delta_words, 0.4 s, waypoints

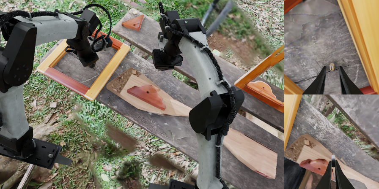R 180 612 392, -3 100 8, 99 2 14, 9. L -108 697 442, 14 99 9, 56 -1 -83, 30. Camera 712, 15 90 40, 99 -17 0

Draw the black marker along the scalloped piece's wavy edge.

R close 9 L up 21 away 2 tipaway 1 open 1
